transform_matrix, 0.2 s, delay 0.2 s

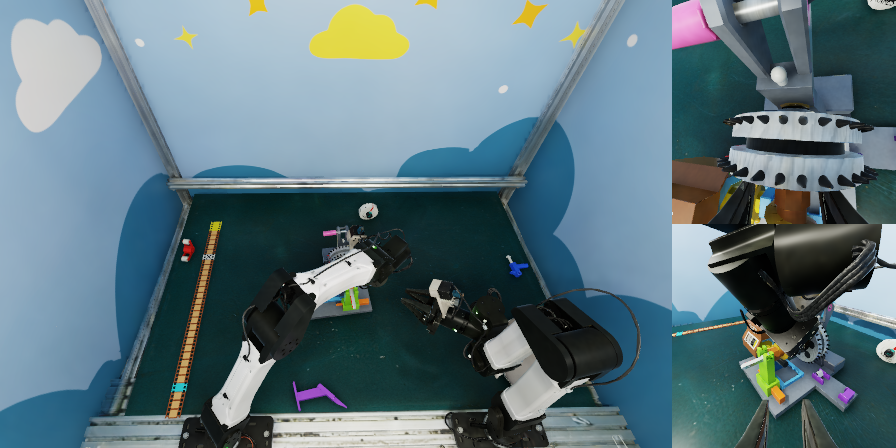R 272 -122 138, 50 86 -4, 87 -50 0, 26. L 384 27 98, 57 32 -76, 18 -95 -26, 47. Camera -112 78 906, 63 -3 -78, -2 -100 2
right matrix: 0.021 0.866 0.500 0.272 0.034 -0.501 0.865 -0.122 0.999 -0.001 -0.040 0.138; gripper: 0.026
left matrix: 0.802 0.183 0.568 0.384 -0.010 -0.947 0.320 0.027 0.597 -0.263 -0.758 0.098; gripper: 0.047

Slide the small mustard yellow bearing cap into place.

right matrix: 0.022 0.866 0.500 0.272 0.034 -0.501 0.865 -0.122 0.999 -0.002 -0.041 0.138
left matrix: 0.871 0.126 0.474 0.341 -0.025 -0.954 0.300 0.014 0.490 -0.273 -0.828 0.120; gripper: 0.046
